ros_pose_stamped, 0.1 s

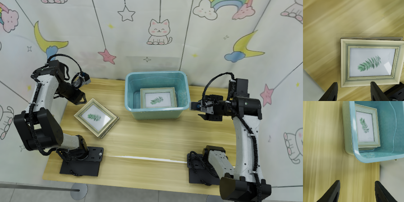R 184 -233 243, 34 50 -79, 92 0 40, 52. L 241 336 143, 12 -23 -97, -54 -83 13, 47. Camera -162 -40 955, 46 3 -89, 7 -100 1
right_pose: {position: {x: 0.1842, y: -0.2334, z: 0.2430}, orientation: {x: -0.631, y: -0.707, z: -0.318, w: 0.041}}
right_gripper: {position: 0.0523}
left_pose: {position: {x: 0.2414, y: 0.3355, z: 0.1434}, orientation: {x: 0.954, y: -0.272, z: 0.091, w: 0.093}}
left_gripper: {position: 0.0465}

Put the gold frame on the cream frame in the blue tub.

right_pose: {position: {x: 0.1841, y: -0.2334, z: 0.2430}, orientation: {x: -0.631, y: -0.707, z: -0.317, w: 0.041}}
right_gripper: {position: 0.0519}
left_pose: {position: {x: 0.2378, y: 0.3443, z: 0.1262}, orientation: {x: 0.947, y: -0.291, z: 0.091, w: 0.105}}
left_gripper: {position: 0.0476}
